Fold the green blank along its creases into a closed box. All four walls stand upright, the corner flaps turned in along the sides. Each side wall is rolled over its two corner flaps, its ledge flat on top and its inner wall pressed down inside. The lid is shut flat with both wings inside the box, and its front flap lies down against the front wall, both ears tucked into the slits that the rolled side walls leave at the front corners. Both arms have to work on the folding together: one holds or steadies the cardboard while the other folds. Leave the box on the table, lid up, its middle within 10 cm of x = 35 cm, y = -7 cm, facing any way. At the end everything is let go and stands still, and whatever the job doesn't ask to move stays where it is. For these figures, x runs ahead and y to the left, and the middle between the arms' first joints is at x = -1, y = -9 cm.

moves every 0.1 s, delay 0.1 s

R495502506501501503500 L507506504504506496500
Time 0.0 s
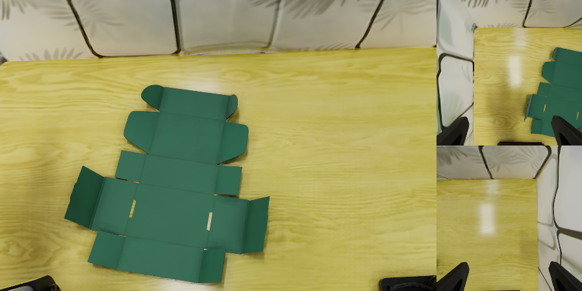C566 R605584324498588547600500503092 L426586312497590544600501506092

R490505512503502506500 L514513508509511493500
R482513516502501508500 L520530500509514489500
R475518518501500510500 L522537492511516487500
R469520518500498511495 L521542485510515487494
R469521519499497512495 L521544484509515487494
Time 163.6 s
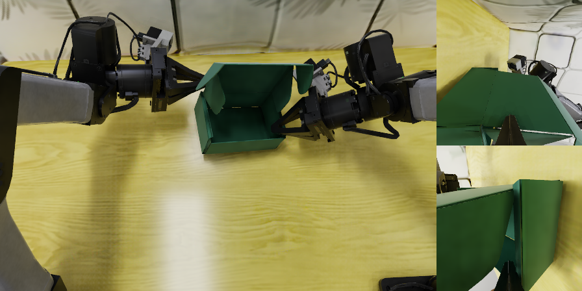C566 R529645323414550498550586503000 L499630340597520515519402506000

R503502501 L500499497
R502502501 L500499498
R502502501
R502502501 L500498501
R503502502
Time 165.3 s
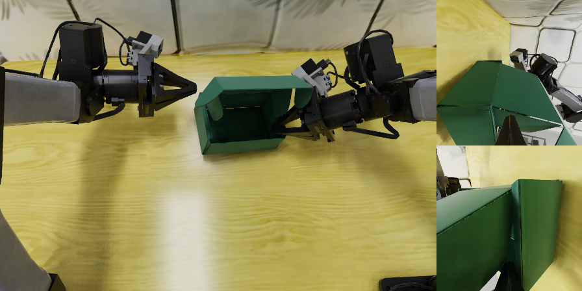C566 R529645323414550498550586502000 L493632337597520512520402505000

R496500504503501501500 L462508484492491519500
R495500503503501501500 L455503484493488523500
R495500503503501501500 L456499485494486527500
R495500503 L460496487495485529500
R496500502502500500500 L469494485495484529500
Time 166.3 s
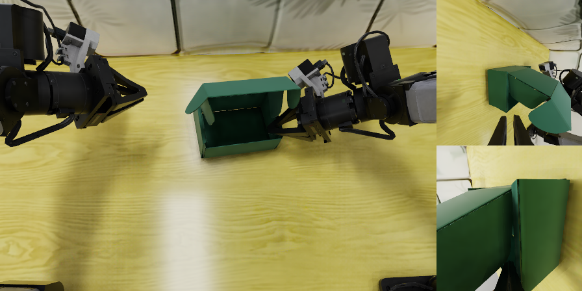C566 R527645323413550498550587502000 L473620326566563540564424512009

R501490490500498499500 L478496481495482531511
R502488487500496500500 L482494486496483532508
R508487481500493501500 L488493489498485533512
R513487477500490502500 L490492490499485533509
R520482486502491504500 L491492490500486534511
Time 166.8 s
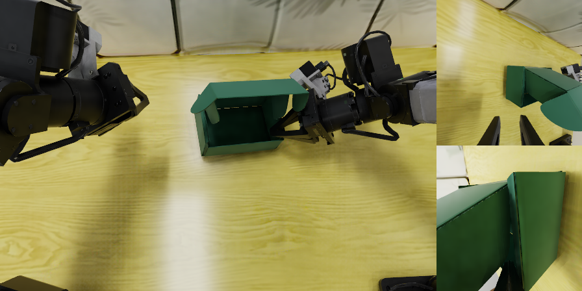C566 R528644320415552496552585502000 L474615319539579547585449516025

R524477497505494505500 L491491490500486534507
R528475512512505507500 L491492491500486534510
R526470523520514509500 L491495491500486535507
R526470517524517510500 L494496491500488534510
R527471514525517511500 L498493492501490533507
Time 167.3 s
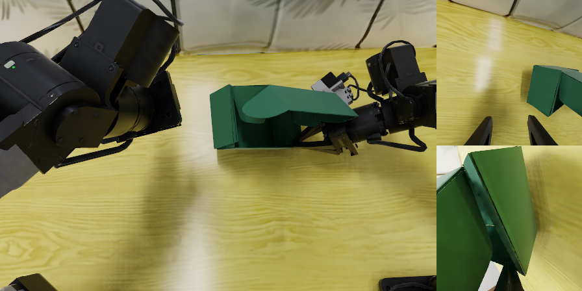C566 R540646316415553498553585497000 L482610313511585551596479515042

R522472513523514510500 L502493496502492527510
R518473511521510509500 L505494498502494522507
R508472513519504507500 L501498501501496514510
R502472514517501507500 L500499504501498508507
R498471518517499506500 L493501504500497507507
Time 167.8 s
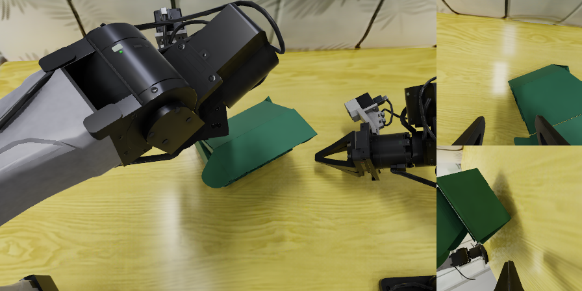C566 R549648310416552514551585492000 L492607311497585553599495513058

R497471518517499506500 L492501504500497507500
R497470518517499506500 L491501504500496507500
R497470518517499507500 L491501504500496507500
R497470518517499507500 L491501504500496507500
R497470518517499507500 L491501504500497508500
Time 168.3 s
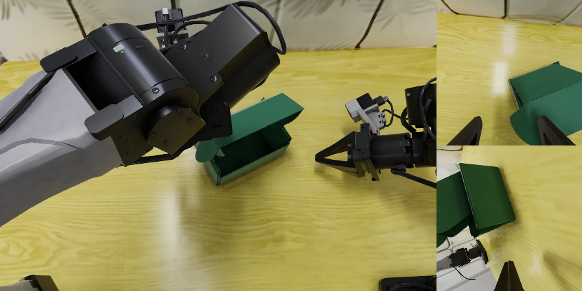C566 R549648310416552514552585492000 L492607311497585553599495512063

R497472517515498506500 L491502503500497507500
R496478513512498506500 L491502502500497506500
R496484509509498505500 L493501501501498504500
R496488508507498503500 L496499501
R498491506505499502500 L498499501
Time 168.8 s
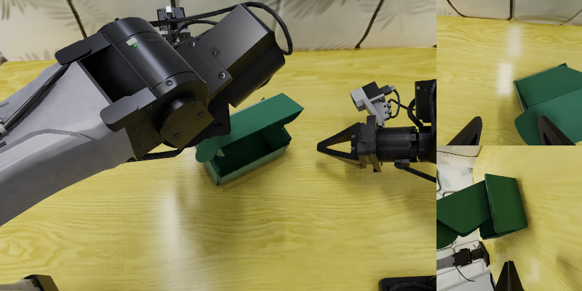C566 R549643314414547519548588501000 L491607312491585553599501514063

R499495504503499501500
R499497504
R500498503
hold
hold
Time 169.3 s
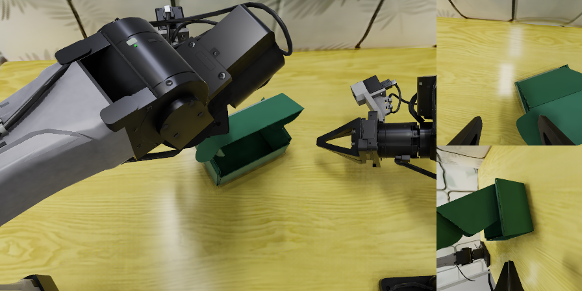C566 R548641315413544520546589506000 L490607312490584553599502515063

R501502500
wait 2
R500502499
R500502498
R500502498
R500502498
R500502498
R500502498
R500502499
R500502499
R500502499
R500502499
R500502499
R500502499
L492499492504488501500
L485497484509476502500
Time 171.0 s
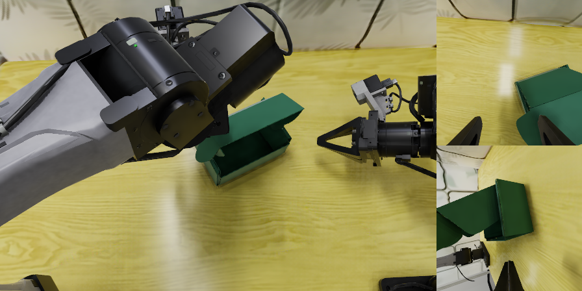C566 R548640315413544520546589506000 L490607312490584553599501516063

L488497473513470503500
L492497466515469504500
L503501466515474504500
L510502470515477503500
L519510478513484502500
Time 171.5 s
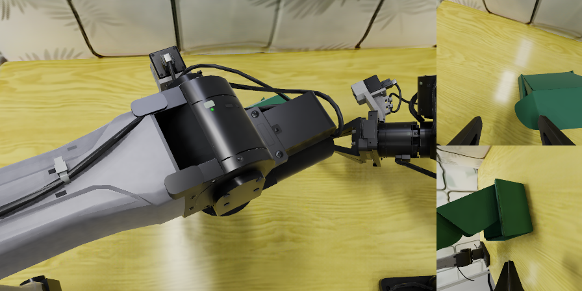C566 R548641315413544520546589506000 L493608299475577559591498541063

L524517484511490502500
L526525492509495503500
L528529498507498504500
L518525507504501505500
L509520514502503505500
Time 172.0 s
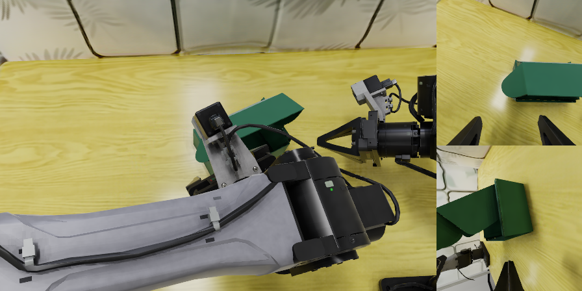C566 R548641315413544520546589506000 L504618293468571563588497548063

L499509511501502505500
L490506506500501507500
L488505503500501508500
L489505502500501508500
L490504502500501508500
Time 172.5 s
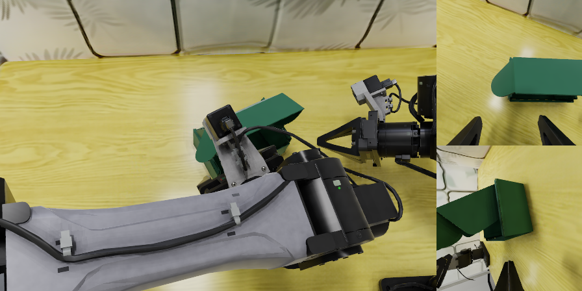C566 R548641315413544520546589506000 L506620294469571563588496547063

L491504502500501507500
L491503502500501507500
L491503502500501507500
L491503502500501507500
L493503502500501506500
L495502501500501505500
L496501500500500504500
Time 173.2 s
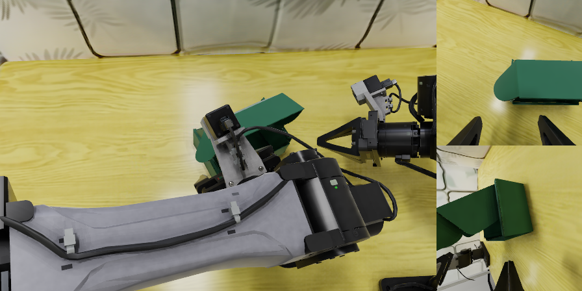C566 R548641315413544520546589506000 L505621295467570564588498547063

L497501499500500503500
L498501499
hold
hold
hold
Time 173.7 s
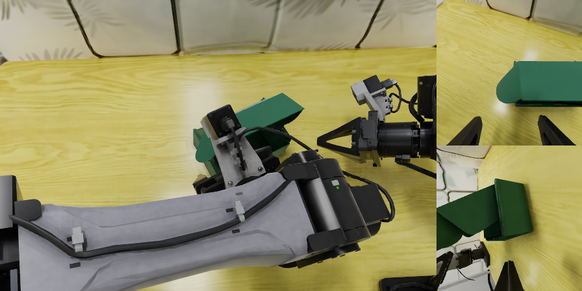C566 R548641315413544520546589505000 L504621295465569564589501546063

hold
L504502506502502499500
L508503513504504498500
L506507518505504498500
L505509523505503497500
L502509520504501496492
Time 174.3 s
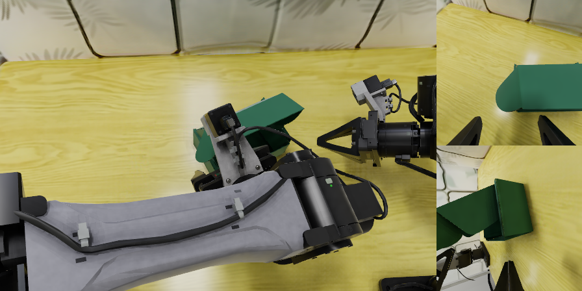C566 R548641315413544520546589505000 L503623298464566566589504545063

L501506515503500496492
L503503508502500495488
L504499504501500495492
L506498503501500495492
L507497504501500495495
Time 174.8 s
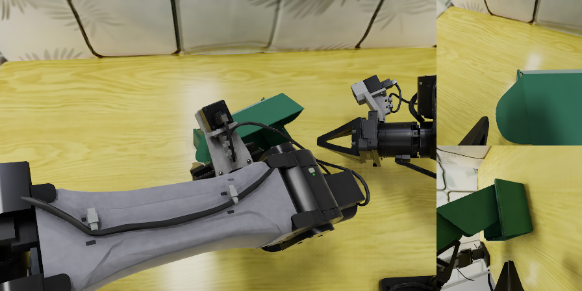C566 R548641315413544520546589505000 L500626301462565566589506545047

L507497504501500494490
L508497504501500494492
L509497504501500494481
L509497504501500494485
L509497504501500494479
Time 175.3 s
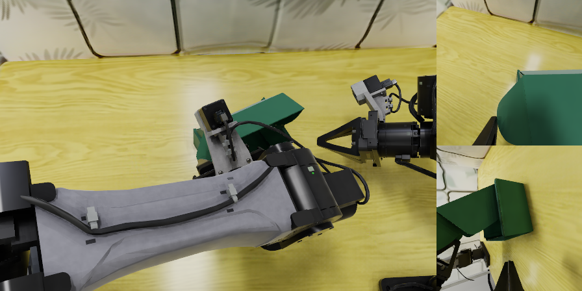C566 R548641315413544520546589505000 L500626301462565566589506545026

L509497503501500495486
L509497503501500495485
L509496503501500495492
L508497503501500495500
L507497502501500495500
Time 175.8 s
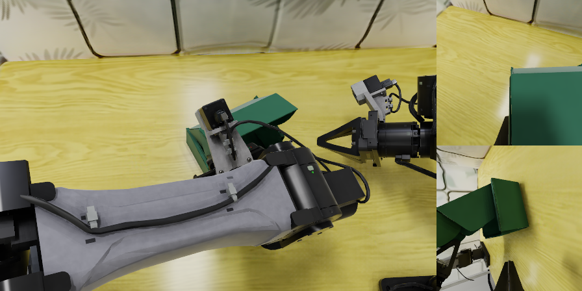C566 R548641315413544520546589505000 L501626302463565566589505545001

L506497501501500496500
L504497500
L502498500
hold
hold
